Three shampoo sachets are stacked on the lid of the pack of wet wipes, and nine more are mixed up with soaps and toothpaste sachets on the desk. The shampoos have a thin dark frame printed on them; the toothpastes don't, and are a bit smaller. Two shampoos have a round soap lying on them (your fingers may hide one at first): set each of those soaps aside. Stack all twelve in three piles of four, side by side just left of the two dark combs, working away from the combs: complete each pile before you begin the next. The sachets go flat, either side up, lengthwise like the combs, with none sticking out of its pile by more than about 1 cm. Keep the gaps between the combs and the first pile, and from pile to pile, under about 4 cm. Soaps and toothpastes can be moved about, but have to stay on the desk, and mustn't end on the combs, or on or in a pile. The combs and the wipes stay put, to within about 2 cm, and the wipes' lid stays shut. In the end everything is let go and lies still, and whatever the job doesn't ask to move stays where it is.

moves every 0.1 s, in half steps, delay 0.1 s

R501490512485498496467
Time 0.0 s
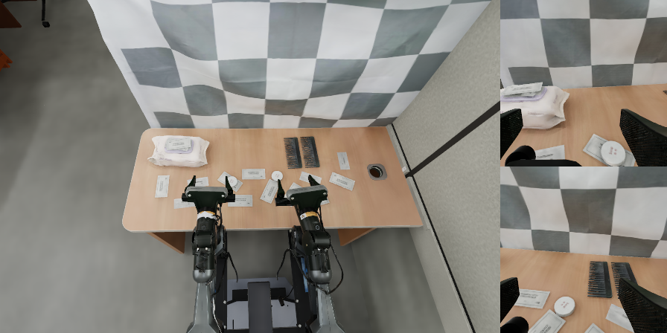C563 R539696341484524596599504516100 L470696341498524597600510500100

R500482524467498492467
R500476537460496485481
R500476544459492480500
R499490547460488475500
R500500549460484472500
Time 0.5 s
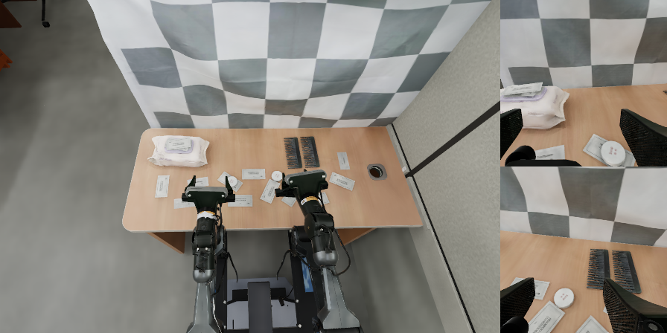C563 R539694346483547587598501518068 L470696341498524597600510500100

R499508550463480470500
R497512551465476468500
R489516547469472470500
R483520544471468469500
R474524539473464473500
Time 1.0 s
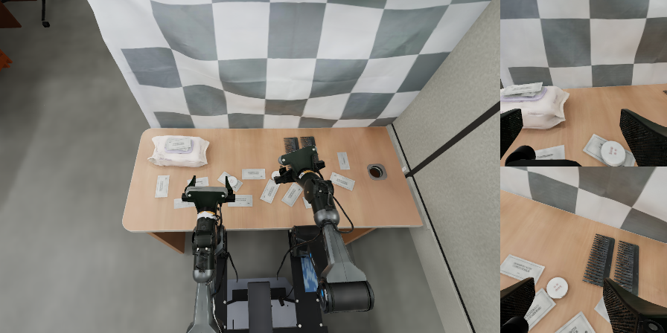C563 R537697355482572567593489536068 L470696341498524597600510500100

R468524535474462474500
R462526530477460475500
R460528526477458475500
R457530523480456475500
R455528520481456477500
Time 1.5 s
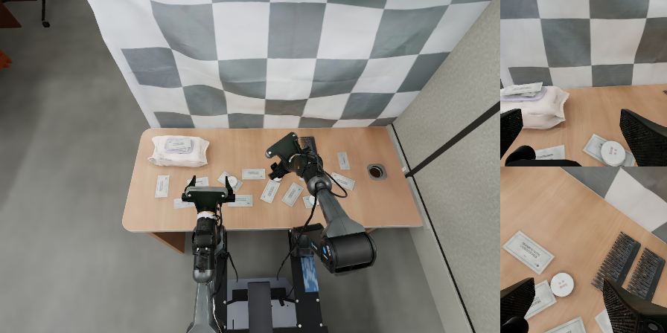C563 R530703360480585548579485559068 L470696341498524597600510500100

R454530515481456477500
R452532512482456478500
R453532509482454478500
R451534508484454477500
R454534504484454477500
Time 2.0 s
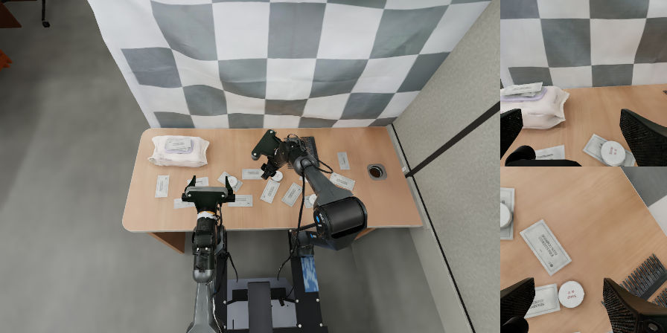C563 R521710362480593530556486582068 L470696341498524597600510500100

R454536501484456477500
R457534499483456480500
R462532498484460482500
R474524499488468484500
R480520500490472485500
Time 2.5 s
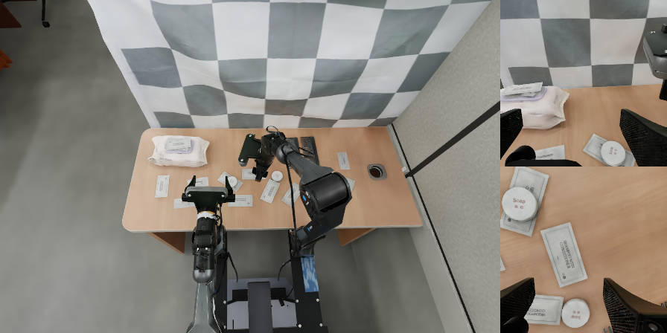C563 R511718361486598512527492596068 L470696341498524597600510500100

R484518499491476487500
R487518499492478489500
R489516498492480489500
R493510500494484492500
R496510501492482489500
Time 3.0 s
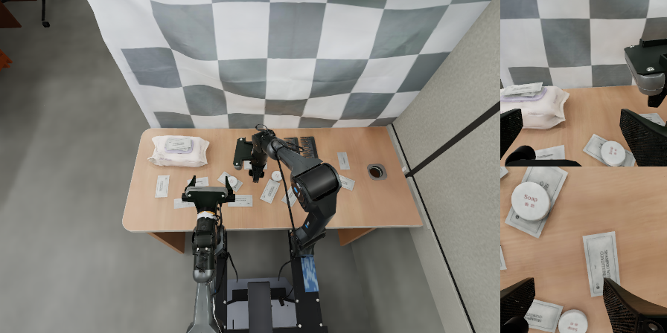C563 R508721361491599506514496599068 L470696341498524597600510500100

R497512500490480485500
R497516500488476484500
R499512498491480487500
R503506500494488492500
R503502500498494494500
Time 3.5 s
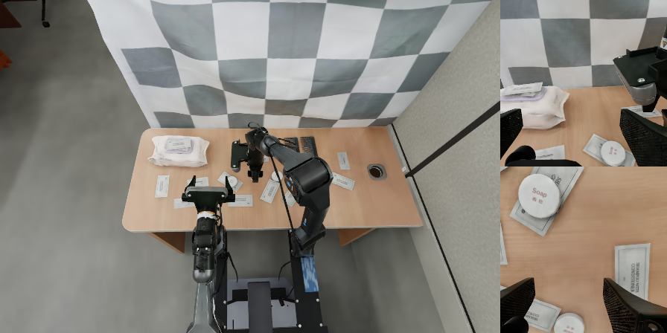C563 R507724361497600499503501600068 L470696341498524597600510500100

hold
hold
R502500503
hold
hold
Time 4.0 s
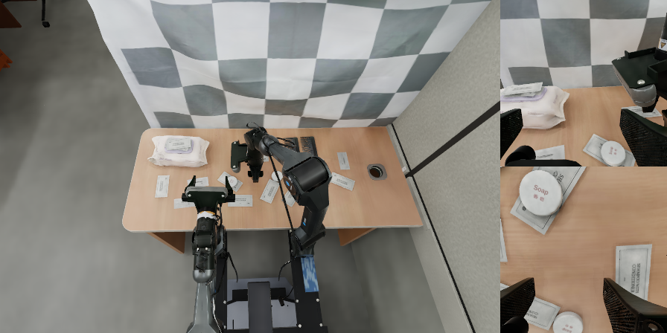C563 R508724361499600499501501600068 L470696341498524597600510500100

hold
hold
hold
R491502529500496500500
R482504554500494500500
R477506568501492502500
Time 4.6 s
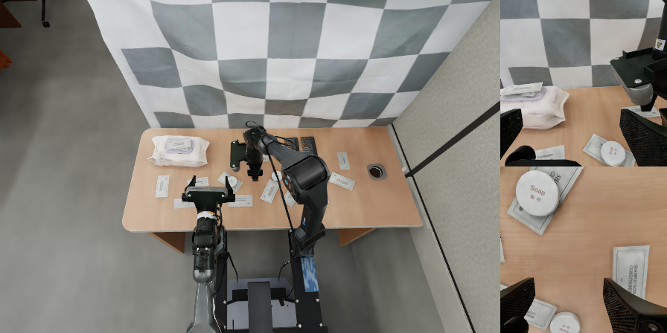C563 R507724363499600498500502600068 L470696341498524597600510500100

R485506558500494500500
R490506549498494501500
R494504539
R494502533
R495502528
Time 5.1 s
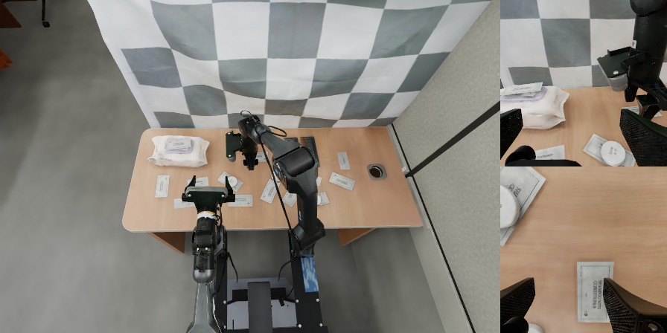C563 R502726375499600498495502600068 L470696341498524597600510500100

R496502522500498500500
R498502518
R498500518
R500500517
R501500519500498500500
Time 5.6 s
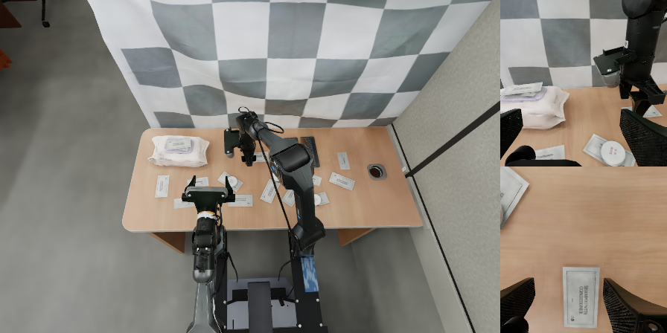C563 R501726378499600498494502600068 L470696341498524597600510500100

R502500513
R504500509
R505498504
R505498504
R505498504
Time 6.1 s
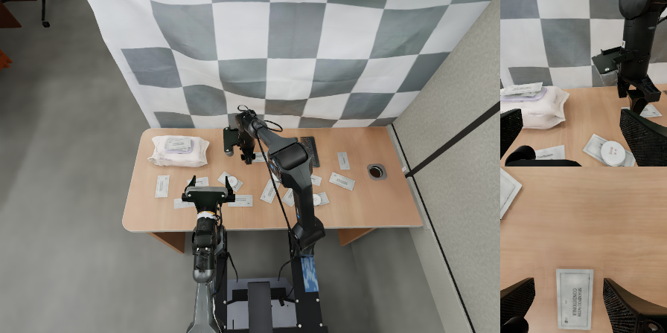C563 R500726380499600498493502600068 L470696341498524597600510500100

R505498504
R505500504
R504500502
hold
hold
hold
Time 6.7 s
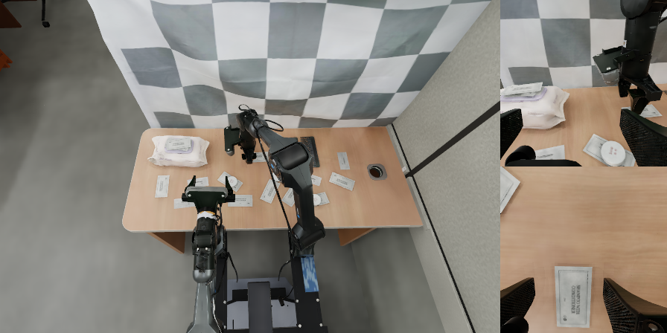C563 R501726380499600498493502600068 L470696341498524597600510500100

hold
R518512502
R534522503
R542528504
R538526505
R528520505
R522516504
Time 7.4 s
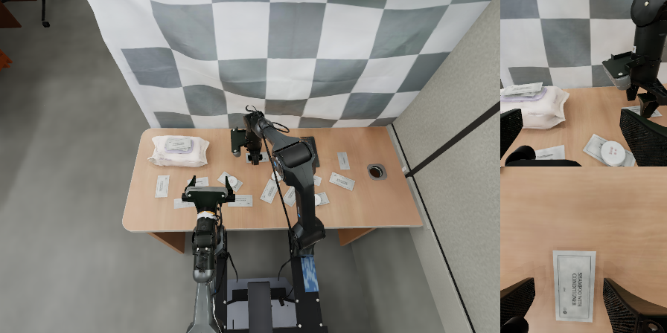C563 R508730380500600496494504600068 L470696341498524597600510500100

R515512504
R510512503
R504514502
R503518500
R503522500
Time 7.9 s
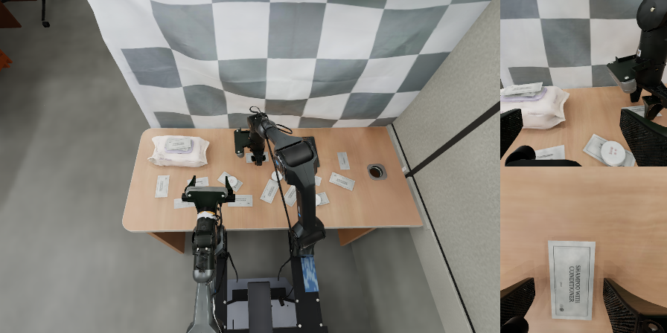C563 R510732381499600497493503600068 L470696341498524597600510500100

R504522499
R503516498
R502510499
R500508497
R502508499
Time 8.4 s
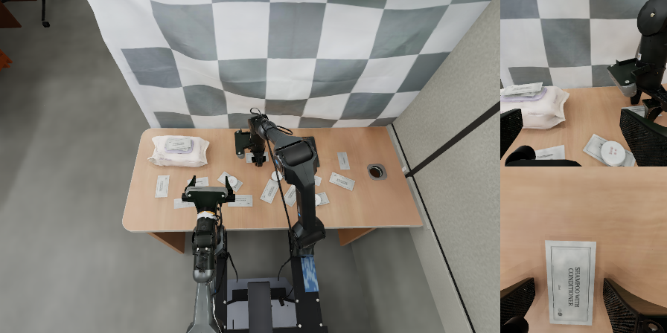C563 R510734381499600497493503600068 L470696341498524597600510500100

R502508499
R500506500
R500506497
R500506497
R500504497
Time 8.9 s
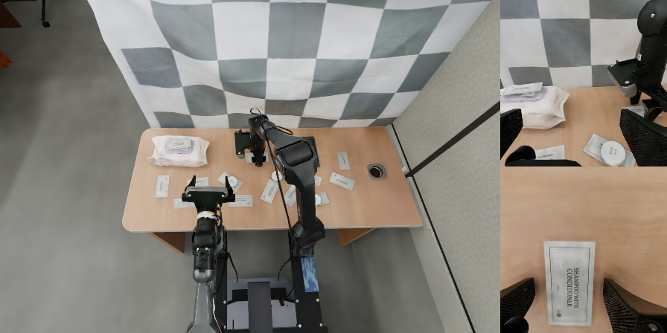C563 R510734381499600498493502600068 L470696341498524597600510500100

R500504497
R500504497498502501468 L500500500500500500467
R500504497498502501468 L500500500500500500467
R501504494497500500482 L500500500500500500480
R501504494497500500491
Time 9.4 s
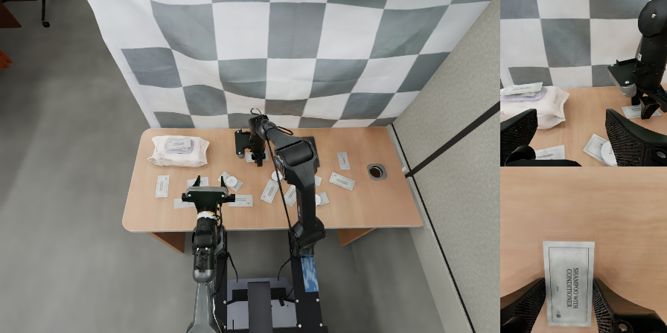C563 R510734382499600500494500600046 L470696341498524597600510500067

R501502494497500500491
R501502494497500500491
R501504494
R501490494497510500490 L499510506483500500500
R503474493497518500490 L500520510466500500500
R507470495497534500490 L499526513456504504500
R509464496498544501490 L499530513454506508500
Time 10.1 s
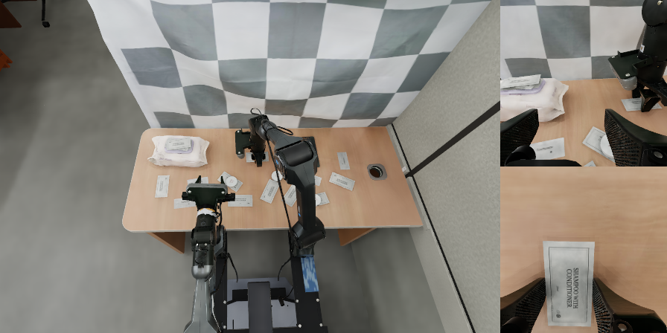C563 R511734381499600498498502600046 L470698342498535594600510498067

R511460502501552502490 L500532510454510515500
R511458505504554502490 L499534508456514521500
R513462505504554502490 L499534506459520525500
R513464505504554502490 L501534504460522526500
R517468503503554500490 L500534503460524526500
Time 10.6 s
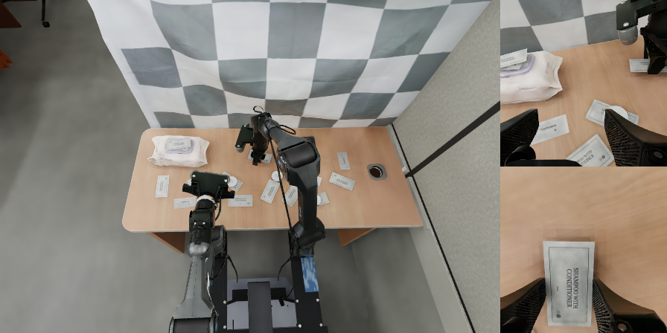C563 R513730380499600497534503594046 L470706344499564577596522484067

R520470500501554502490 L498532501460524523500
R522472499501554502490 L497532500462526522500
R523474501503552500490 L496532498462526522500
R522476499503552500490 L498532497462528520500
R522478499503552500490 L497532495462528520500
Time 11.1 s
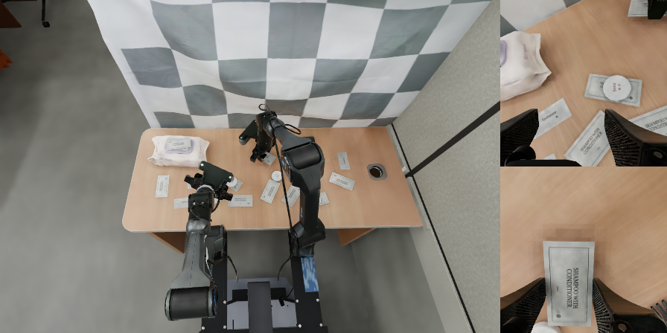C563 R517728380499600497562503578046 L469711344499580560589529464067

R523480501503552500490 L497532492462532520500
R523482501504552502490 L496532491463532517500
R521482502504552502490 L493530487463534517500
R522482504506552501490 L495530486463534514500
R521482505506552501490 L494528485462534512500
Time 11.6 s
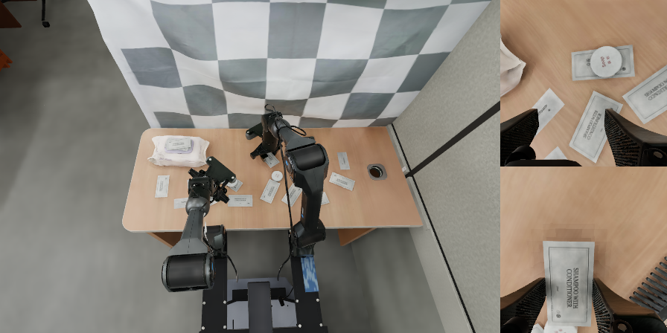C563 R522728378499600496587502550046 L468718342499593536572526436067

R521484505506552501490 L494528482463534510500
R513484508506534501490 L495518486473524507500
R511484509507532500490 L496516483473522504500
R511482512508530501490 L496514483475522503500
R511482512508530501490 L497514482475522503500
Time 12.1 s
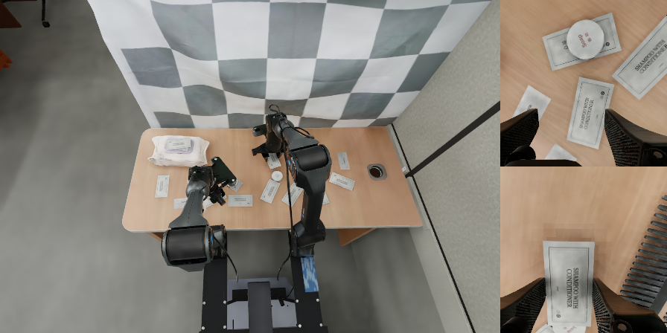C563 R525728377500600495596501528046 L467722340499598519560515421067

R511484512508530501490 L498512480475522503500
R511484512507528500490 L498510477474520501500
R511484512507530500490 L497508475474522501500
R508484511507522500490 L498506480478516501500
R505484511507514503490 L498504487486510500500
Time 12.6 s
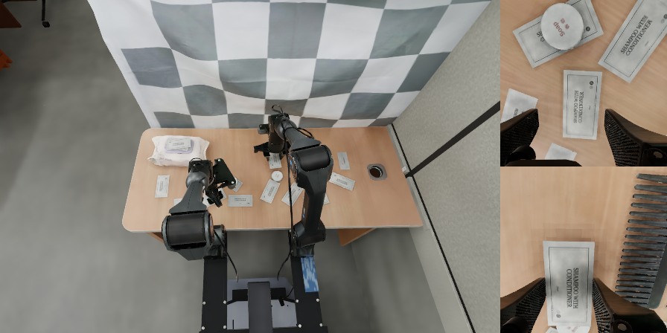C563 R527729377500600496600500507046 L467724337500600504546503412067

R503482510507506503490 L499502491493504500500
R501482512508504501490 L500500493
R497482512508504501490 L500500493
R497482512508502501490 L500500493
R497486510506502501490 L498500494
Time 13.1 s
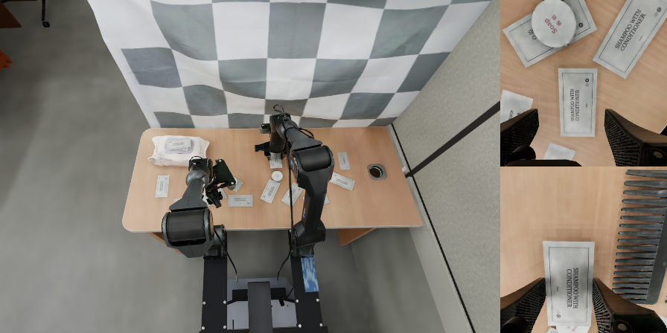C563 R528728377500600497600500505046 L467724336500600502546502411067

R497490507
R497494507
R497494507
R499496506
hold
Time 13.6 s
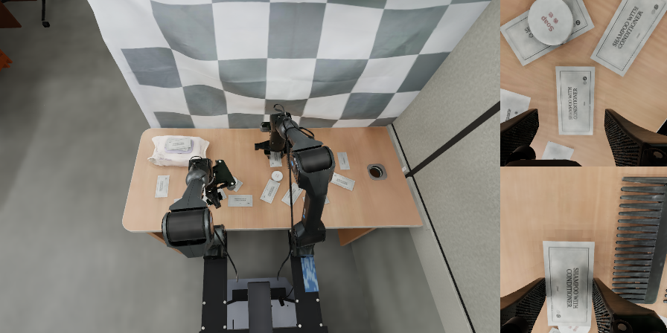C563 R528727378500600499600501504046 L467724336500600501545501411067

hold
hold
R503510515 L502514499
R505518528500500497490 L502524499
R507526534 L502530499
R510528532 L502530499
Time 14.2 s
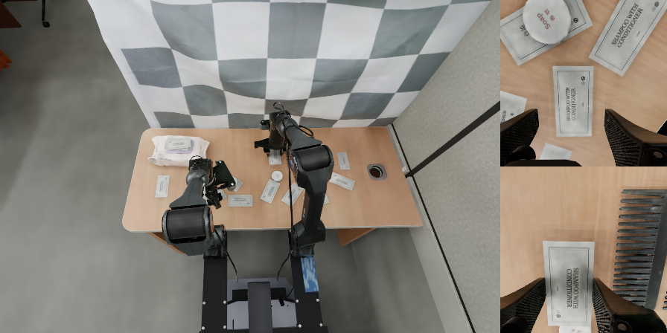C563 R527728382500600500600500505045 L467727335500600499545499411067

R510526527 L503526500
R507522524 L501522502
R506516515 L501516502
R506516508 L502516499
R506520505 L502518499
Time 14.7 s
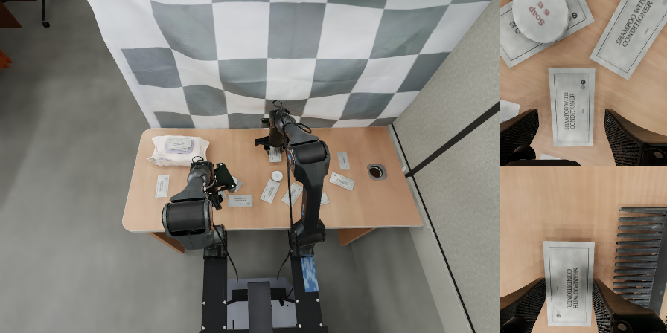C563 R528731386501600499600499503045 L467730335500600499545499411067

R506524505 L502522499
R505528504 L502522499
R506524501 L500518500
R506518501 L502512499
R506514498 L502508499
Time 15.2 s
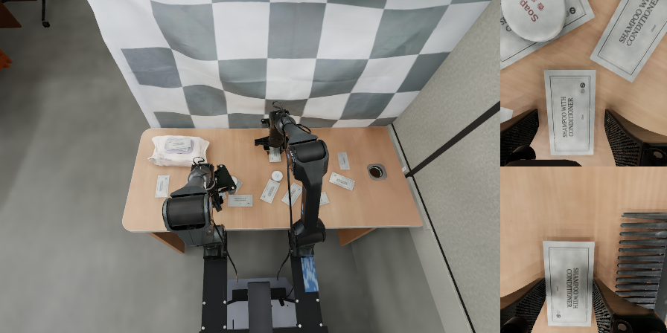C563 R528733387500600500600500503045 L467733335500600499545499411067

R507514495 L502506499
R507512495 L502506499
R507512495 L502506499
R507510495 L502506499
R504508495 L502506499
R502506496 L502506499
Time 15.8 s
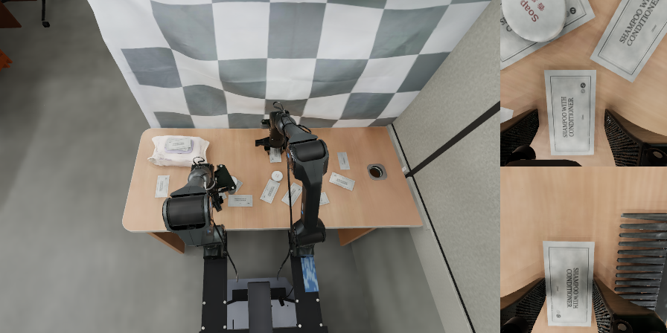C563 R529734387500600500600500504045 L467733335500600499545499411067

R500504497 L502506499
R500502497 L502506499
L502506499
R500504497 L502506499
L502506499
L502506499
L502506499
L502506499
R500500497502500499516 L502504499500500500469
R500500497502500499516 L502502499500500500469
R499500498500500500512 L502502499500498500482
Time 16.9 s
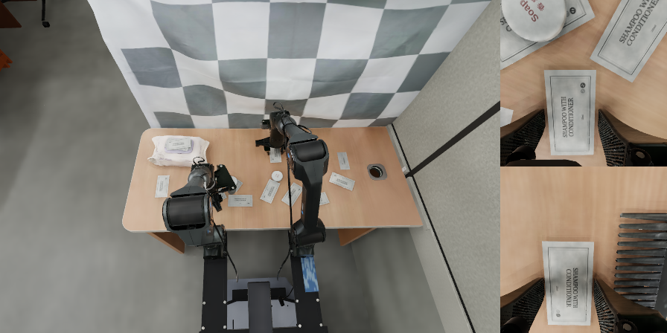C563 R529734387501600500600499504054 L467733335500600499545499411050

R496500498 L502496499500500500490
R501478494498496501500 L507476503502492499491
R507456493497490500500 L512454506502486499491
R537436476497474500500 L537436528502472499490
R563420465500462500500 L559426544502460499490
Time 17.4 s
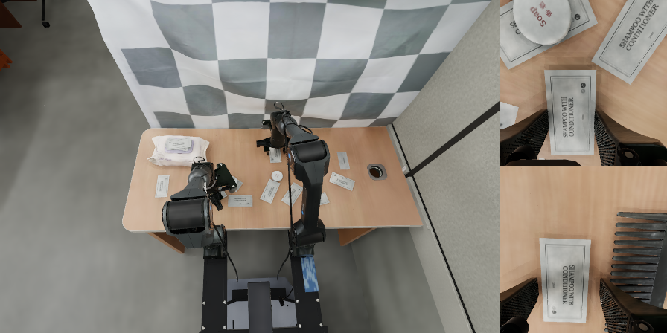C563 R531733386501600500600499508061 L468730336499600500549500413045

R580434460501458502500 L569442552500454497490
R580460457500460500500 L568458550499456498490
R570480460500464500500 L559476541496462498490
R568486461500464500500 L562486542496462498490
R572484463503464500500 L564490545499462498490
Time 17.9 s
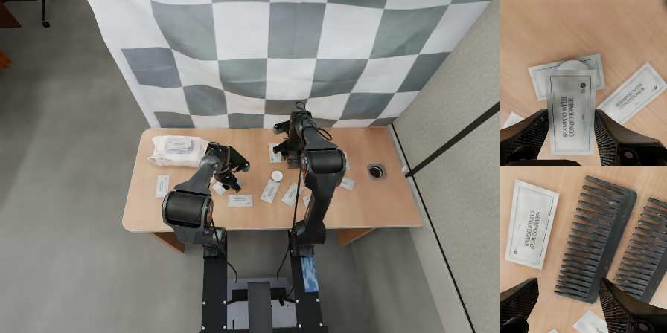C563 R547725376500600497593501535061 L481721348499600500572500430045

R568482471504466499500 L563492543499464498490
R569482473506466501500 L564492545500464497490
R572484473504466499500 L565492547499464498490
R566486475504468499500 L560492543499466498490
R567486474504468499500 L563492543499466498490
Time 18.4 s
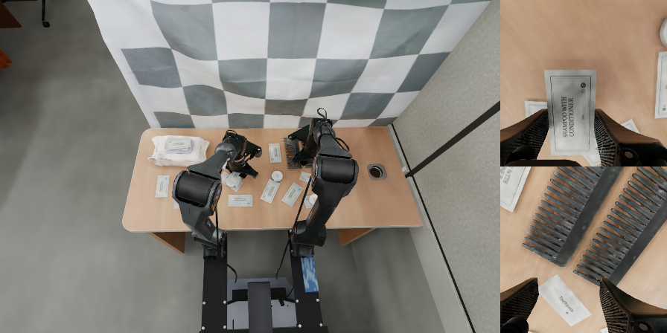C563 R561725369499600496584503554061 L493721357500600500585500447045

R571484472506466501500 L564492545499464498490
R564484476507468500500 L559492541499468498490
R567486474506468498500 L562492542499466498490
R569486473504466499500 L566492544498464497490
R560488477504470499500 L557492538498468497490
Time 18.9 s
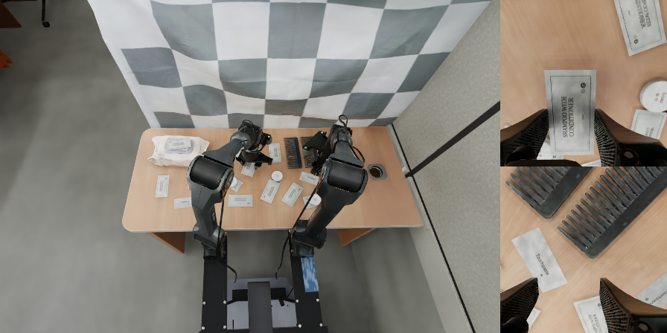C563 R576724361498600497569504572061 L506722368500600500595500470045

R560492477504470499500 L557492538499468496490
R555498478503474498500 L554494535499470498490
R552500480503476498500 L555496532499472498490
R538498488503482498500 L541494520499480498490
R530500493504484499500 L533494516499482498490
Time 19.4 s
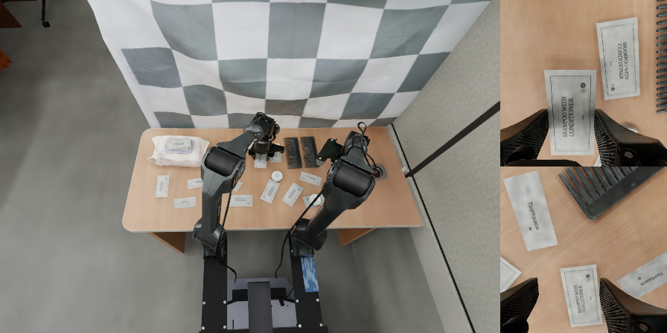C563 R586725356498600497556504582061 L515723375500600500599500488045

R524504495504486499500 L528494515499484498490
R522506497503488500500 L528494515499486498490
R518504497502492499500 L525494511499488498490
R516502498502492499500 L523494508499490498490
R514500500503494500500 L520492508500492497490
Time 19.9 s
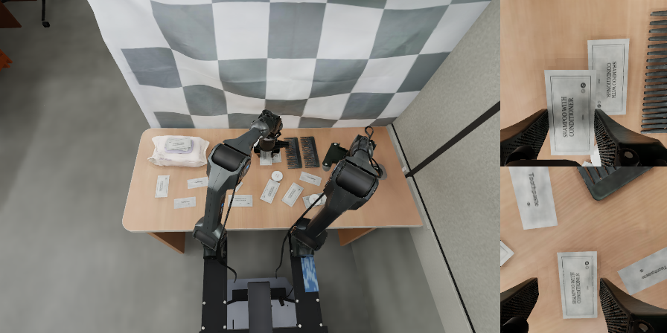C563 R591727353498600498549503587061 L520725379500600499600500498045

R516500498503494500500 L520492508500492497490
R516502498502494499500 L520492508500492497490
R511500502 L518490504499494498490
R505498504 L513488501
R503496505 L510488497
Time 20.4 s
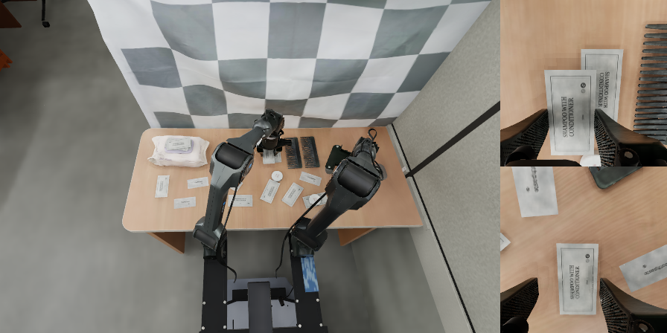C563 R593728352498600498546503589061 L522726381500600500600500502045

R503494505 L508488497
R503494505 L508488497
R503494505 L508488497
R503494505 L507490495
R503494505 L505492497
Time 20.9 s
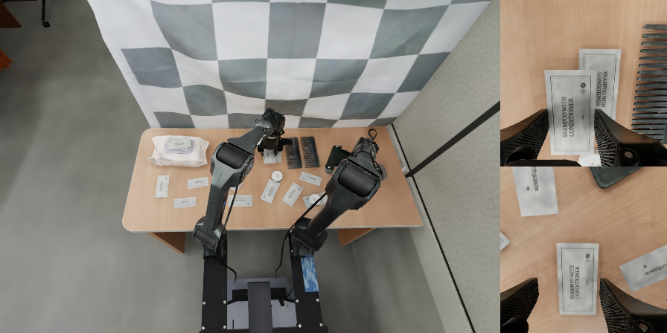C563 R593728352498600498545503589061 L523725381500600499600500502045

R503494505 L502492499
R503494505 L500494500
R502496503 L501494502
R501498502 L500496503
R500498503
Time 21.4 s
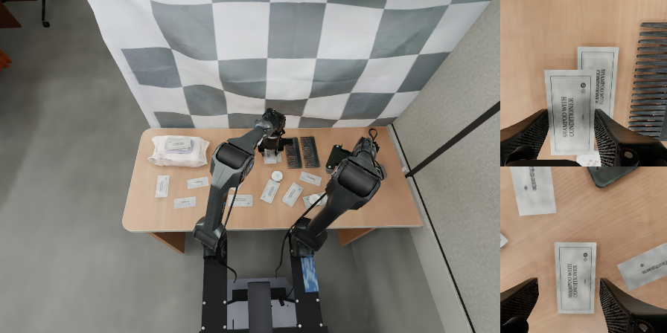C563 R593728353498600499545502589061 L524725381500600499600500502045

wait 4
L513508511
L524516520500498497490
L531522522
L529526516
L524526513
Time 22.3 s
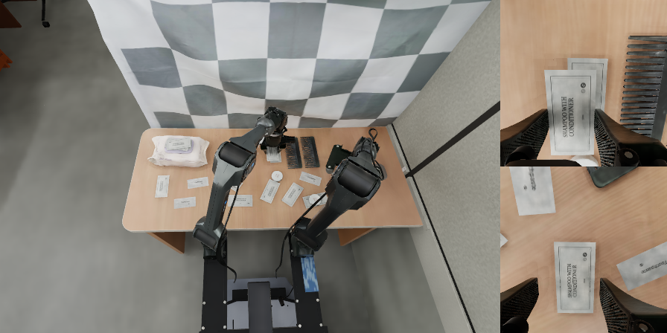C563 R593728353498600499545502589061 L527725384502600500600498503045

L519522509
L513518505
L508520501
L506524498
L504526499
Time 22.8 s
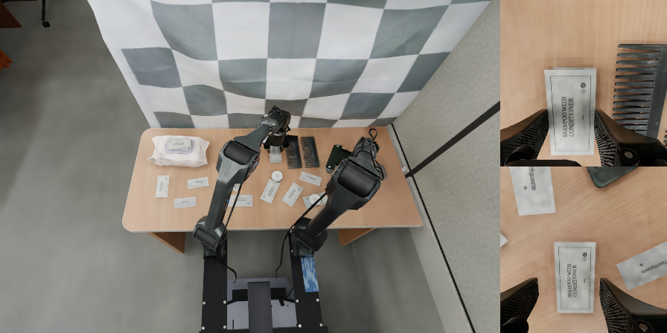C563 R593728353498600499545502589061 L530728386502600500600498503045

L506526501
L504522499
L506516501
L506512501
L506510501
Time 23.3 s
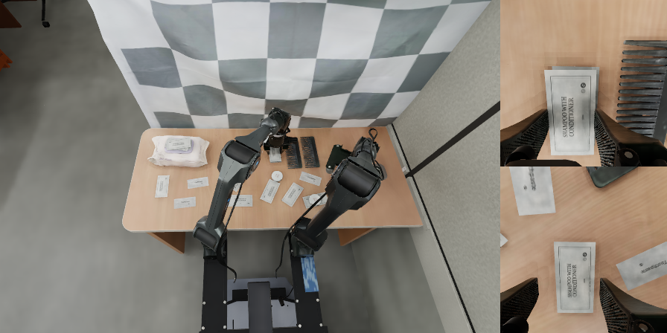C563 R593728353498600499545502589061 L529730386501600498600499504045

L506510501
L506510501
L504510502
L503506500
hold
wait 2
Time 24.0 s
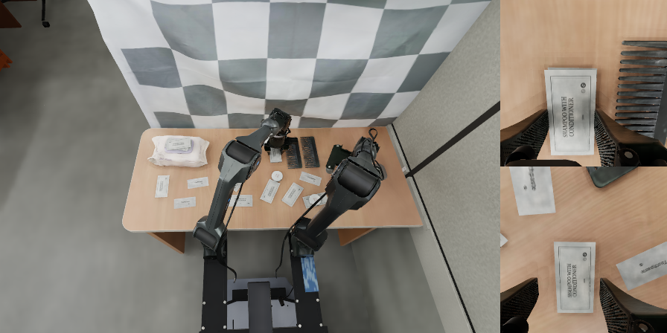C563 R593728353498600499545502589061 L530731386501600499600499503045

L500500500500500500516
L500502500500500500516
L500502500500500500511
hold
hold
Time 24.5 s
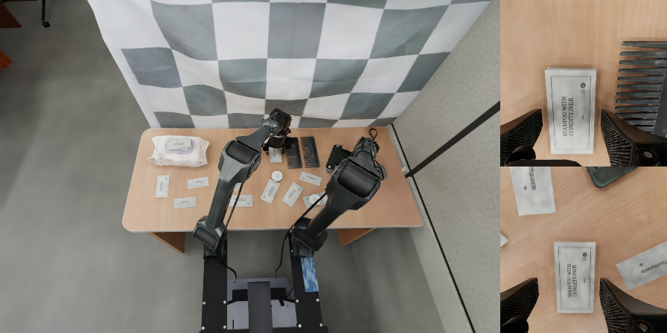C563 R593728353498600499545502589061 L530731386502600499600499503060

hold
L494478495498494501500
L487454489498488501500
L464446474498476501500
L445444461500466500500
L441458459498466501500
L433476457498464501500
